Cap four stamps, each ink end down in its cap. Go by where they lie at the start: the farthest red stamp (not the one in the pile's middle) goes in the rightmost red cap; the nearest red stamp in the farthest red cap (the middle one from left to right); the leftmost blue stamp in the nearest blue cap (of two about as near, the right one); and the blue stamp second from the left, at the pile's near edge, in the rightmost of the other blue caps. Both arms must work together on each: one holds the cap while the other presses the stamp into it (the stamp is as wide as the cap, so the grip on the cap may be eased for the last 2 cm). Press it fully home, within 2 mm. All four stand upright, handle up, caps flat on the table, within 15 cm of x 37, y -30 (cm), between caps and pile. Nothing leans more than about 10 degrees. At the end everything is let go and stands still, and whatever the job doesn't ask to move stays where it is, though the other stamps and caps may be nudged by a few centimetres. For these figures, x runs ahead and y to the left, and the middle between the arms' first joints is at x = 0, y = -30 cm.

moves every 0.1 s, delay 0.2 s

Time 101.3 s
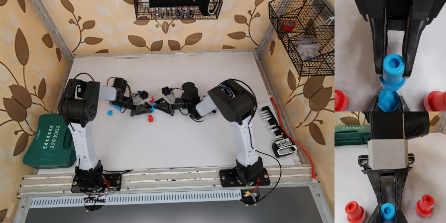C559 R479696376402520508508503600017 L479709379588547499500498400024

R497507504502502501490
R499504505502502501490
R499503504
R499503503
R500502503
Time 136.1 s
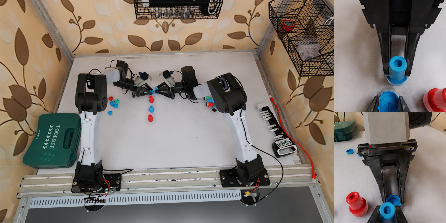C559 R481701403403523508511509599017 L479710408588547499499498400024

R494479507507499504490
R494478507508499504490
R494477507508499504490
R495480506507499503490
R496483504505499502490
R496484504505499502490
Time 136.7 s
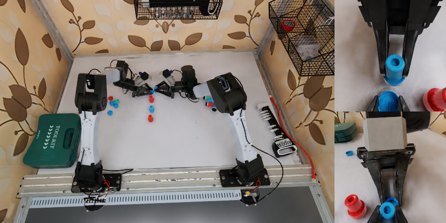C559 R481699404403521509510507599017 L479710408588547499499498400024

R496484503505500502490
R496485503505500502490
R496485503505500502490
R496485503505500502490
R496485503505500502490
R496485503505500502490
R496486503504500502490
R497487503504500502490
R497489503503500501490
R498490502
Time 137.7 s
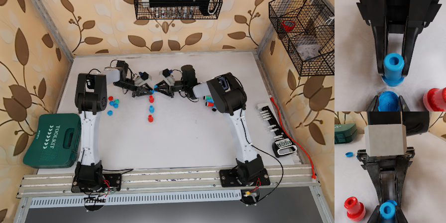C559 R480698405402520509510505599017 L479710408588547499499498400024

R498490502
R499491502
R498491502
R498491502
R499491502
R499491502
R499492501
R499491501
R499492501
R498492501
R499492501
R496492502
R494492502
R490495503
R487500503503500500490
R490508503
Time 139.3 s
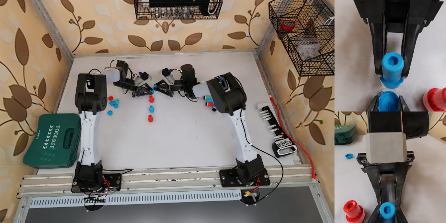C559 R479697405402519509509503600017 L479710408588547499499498400024

R494517503
R498519502
R500515503
R500507503
R500505503
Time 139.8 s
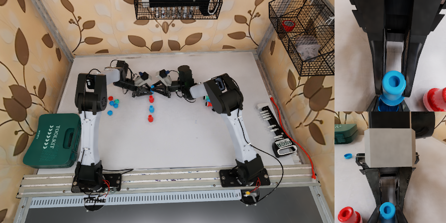C559 R476699405402519508509502600017 L479710408588547499499498400024

R500505503
R500505503
R500505503
R500505503
R500505503
R500505503
R500505502
R500503501
hold
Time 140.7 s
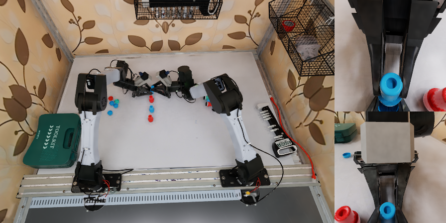C559 R476700405402519509509502600017 L479710408588547499499498400024

hold
hold
L500500500500500500514
L501500500500500500513
R497501500 L501499500500500500508
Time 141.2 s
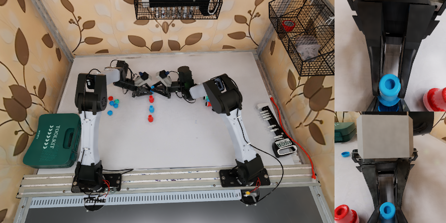C559 R476701405402519509510502599017 L479710408588547499499498400032

R494502500
R493502500
R494502500
R496501500
hold
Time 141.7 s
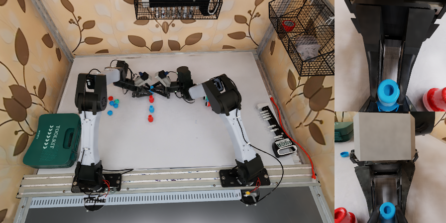C559 R475701405402519509510501600017 L479710408588547498499498400036

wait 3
R500501499
R500502499 L500499500
R500506499 L500498500
R500510499 L499498500
R500514499 L499498501
R500515499 L500498500
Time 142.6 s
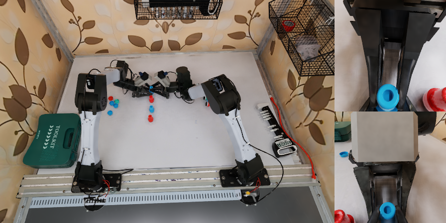C559 R474702406402519509510501600017 L479710408588547499499498400036

R501517498 L500498500
R502519497496500498490 L500498500
R502519497495500497490 L500497500
R502519496494500497490 L500497500
R502517496494500497490 L500498500
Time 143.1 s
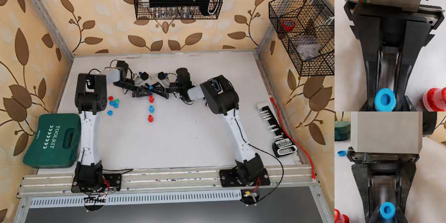C559 R474703406402516510509497600017 L479710408588547499499498400036

R503516496495500497490 L500497500
R502511496495500497490 L500498500
R502506496495500497490 L500498500
R503504496494501497490 L499498500
R503503496494501497490 L500498500
R503503496494500497490 L500497500
R503503496495500497490 L500498500
R502503496495500497490 L500497500
R502503496495500497490 L500498500
R502503496494501497490 L500498500
R503503496494501497490 L499498501
R503503496494500497490 L499497501
R503503496495500497490 L500498500
R502503496495500497490 L500497500
R502503496495500497490 L500497500
R503503496494501497490 L500497500
R503503496494501497490 L500498500
R502503496494500497490 L500497500
R502504496495500497490 L500498500
R503506496495500497490
R503509496495501497490 L500499500
R502512496495501497490
R503512496494501497490
R503512496495500497490
R503512496495500497490
R503511496495500497490
R502509496495501497490
R502507496494501497490
R503506496494501497490
R503506496495500497490
R503507496495500497490
R503507496495500497490
R503506496494501497490
R503506496494501497490
R502507496495500497490
R502507496495500497490
R503506496495500497490
R503506496494501497490
R502506496494501497490
R502507496495500497490
R503507496495500497490
R503507496495501497490
R503506496494501497490
R503503496494501497490 L500500500
R502500496495500497490
R502487496495500497490
R503475496495500497490
R503467496495500497490
R502460497497500499490
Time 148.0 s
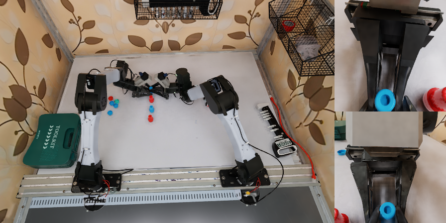C559 R474703406402518509509500600017 L478710408588547499499499400036

R505467497
R508479497
R513492496
R518499496
R515496496
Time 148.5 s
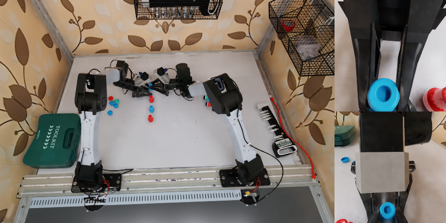C559 R475698405402520509509502600017 L478710408588547499499499400036

R512491498
R505487498
R500486497
R499486497
R499486497
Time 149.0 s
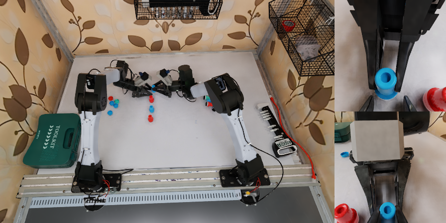C559 R477700406403521510511504599017 L478710408588547499499499400036

R499486497
R499486497
R499486497
R499487497
R499487498
R500488498
R500490499
R500491499
R500491499
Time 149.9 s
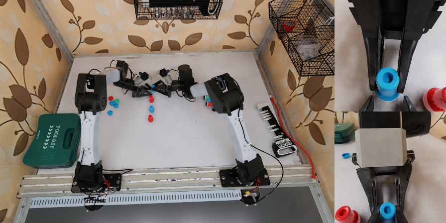C559 R477699406403520509510504599017 L478710408588547499499498400036

R500491499
R500491499
R500492499
R501495499
hold
R501503499
R501505499
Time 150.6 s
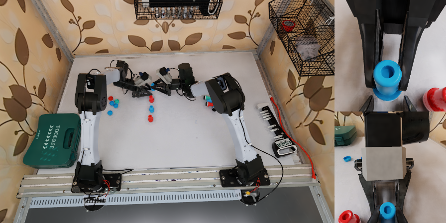C559 R477695406402519509509502600017 L478710408588547499499498400036

R501504499
R501504499
R501505499
R501504499
R501504499
R501504499
R500505499
R500506499
R498509500
R496512500
R497517500
R498523501
R499528502
R500534502498502498490
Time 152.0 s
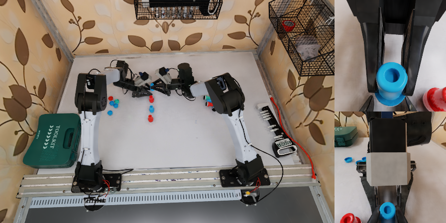C559 R476695405402518508509500600017 L478710408588547499499498400036

R500539502497502498490
R501539501497502498490
R501536502497502498490
R501531502497502498490
R501528502496502498490
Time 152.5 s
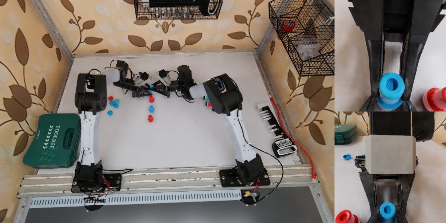C559 R476699405402517508508499600017 L478710408588547499499498400036

R501526502496502498490
R501524502496502498490
R501523502496502497490
R501519502496502497490
R501514502496502497490
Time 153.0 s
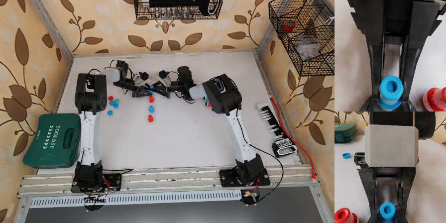C559 R476700405402517508508499600017 L478710408588547499499498400036

R501514502496502497490
R501514502496502497490
R501514502497502498490
R501513502497502498490
R501513502497502498490
R501513502497502498490
R501513502497502498490
R501513502497502498490
R501512502497502498490
R501512501497501498490
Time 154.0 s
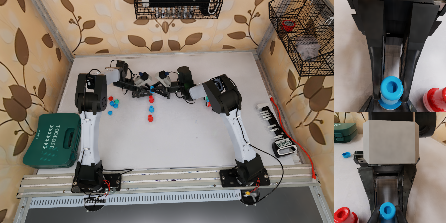C559 R476700405402518509509500600017 L478710408588547499499498400036

R501511501497501498490
R500511500
R500510501
R500509500
R500509500
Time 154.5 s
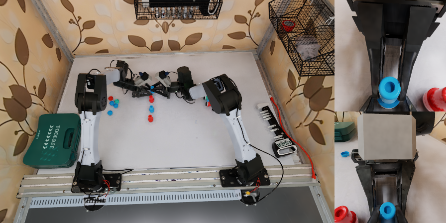C559 R476701405402519510510501599017 L478710408588547499499498400036

R500509500
R500509500
R500508500
R500509500
R500508500
R500508500
R500508500
R500508500
R500508500
R500507500
R500506500
R500503501
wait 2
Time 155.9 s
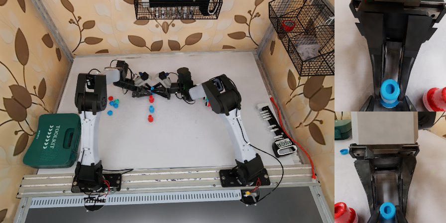C559 R476703405403520510510502599017 L478710408588547499499498400036

hold
R500502500
R500504500
R501508499
R502512498
R502514497
R503515497
R503515497
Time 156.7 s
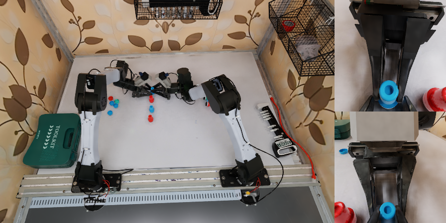C559 R476703406402519510510500600017 L478710408588547499499498400036

R503516496
R503516496497500499490
R503516496497500498490
R503516496496500498490
R504516496496500498490
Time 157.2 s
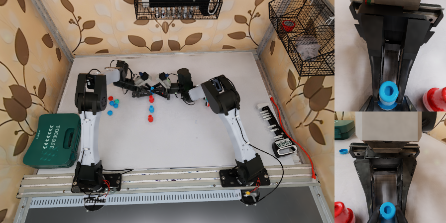C559 R476703406402517510510498600017 L478710408588547499499498400036

R503513497496500498490
R503510498496500498490
R502505498496500498490
R501501499496500498490
R501501499496500498490
R501501499496500498490
R502501499497500498490
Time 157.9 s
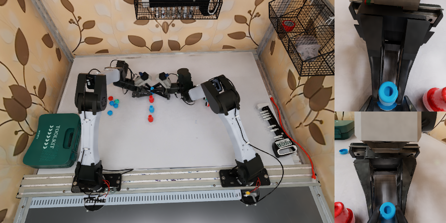C559 R475703406402518509509499600017 L478710408588547499499498400036

R502501498497500498490
R502501498
R502501498
R502501498
R502501498
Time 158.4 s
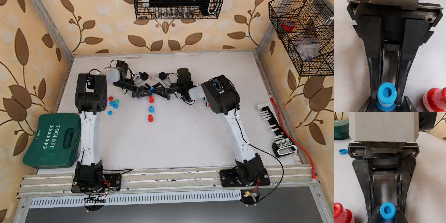C559 R475703406402518509509500600017 L478710408588547499499498400036

R502501498
R502501498
R502501498
R502501499
R501501499
hold
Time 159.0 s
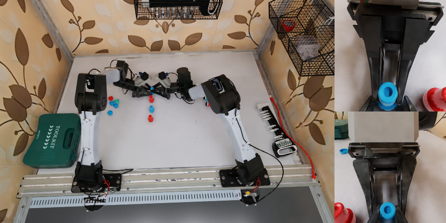C559 R475703406402520509509501600017 L478710408588547499499498400036

hold
R501501499499501500514 L500500500500500500513
R502501499499501500514 L500500500500500500513
R506500500500501500512 L500493500500500500508
R510496503 L500486501
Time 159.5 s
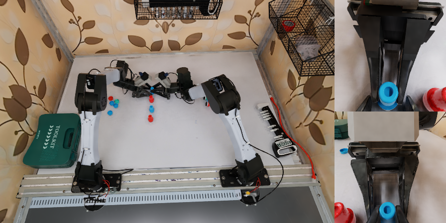C559 R476704405402520508509502600030 L478710408588547499499498400048

R521488502 L495471501
R529479500 L490455501
R535469500 L479447503
R533456501503499503500 L467445506504500499500
R530450500506498504500 L458454505504499499500
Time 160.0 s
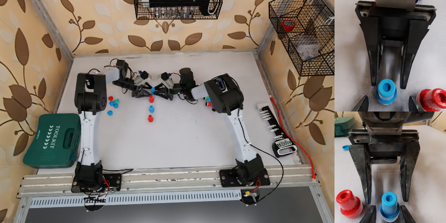C559 R485703405404524510512507599030 L476702407588548497499496400049

R529452497507497505500 L455464500
R528462495506496504518 L462471495
R526470494506496503517 L470472495
R518477495505496503510 L482480495
R511480496505497503500 L490489494
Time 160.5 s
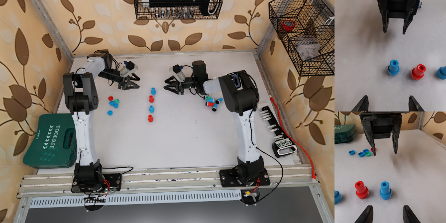C559 R495692405403523511512506599047 L461691410588548501502499400049

R504482498506497504500 L495497495498502499500
R500483498506497504500 L497500497
R499483499507497504500 L497500499
R499482500507497504500 L497502500
R499482500507497503500 L497502500
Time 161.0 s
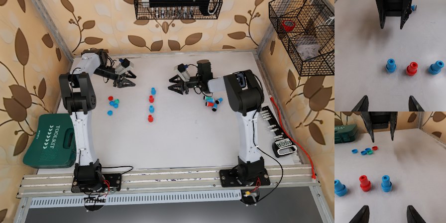C559 R499692405403523510512508599047 L460688408588548499499500400049

R499482500507497503500 L497502501
R499482501507498503500 L497503501
R499481501507498504500 L497503501
R499480502507498504500 L497503501
R499480502508498504500 L497503501
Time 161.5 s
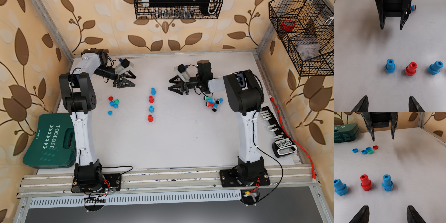C559 R499692404403524510512508599047 L460688408588548499499500400049

R499480502508498504500 L497503501
R499480502508498504500 L497502501
R499480502508498504500 L498502501
R499480502508498504500 L498501501
R499480502508498504500
R499481502507498504500
R499485502506498503500
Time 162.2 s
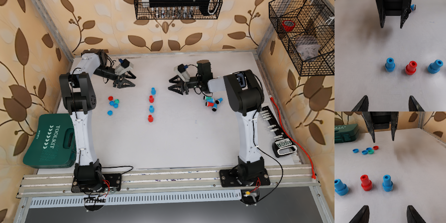C559 R499691404403523509511507599047 L459689408588548499499499400049

R500491501504499502500
R500496501
R500496502
R500497502
R500497502
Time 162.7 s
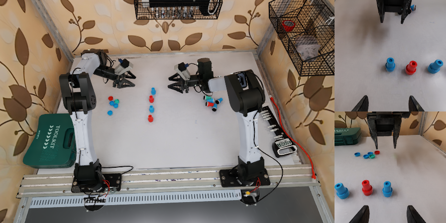C559 R498688404402520509509503600047 L459689408588547499499499400049

R500497502
R501497502
R501497502
R500497502
R500497502
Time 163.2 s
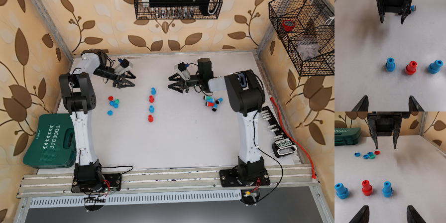C559 R498688404402520509509503600048 L459689408588547499499499400049

R500497502
R500497502
R500497502
R500497502
R501497502
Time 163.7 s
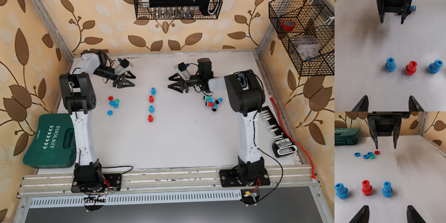C559 R498688404402520509509503600048 L459689408588547499499499400049

R501497502
R500498502
R500498501
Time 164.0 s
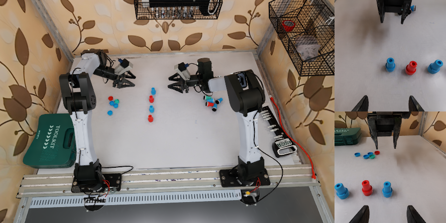C559 R498688404402520509509503600048 L459689408588547499499499400049

R500498501
R500498502
R500498501
R500498501
done
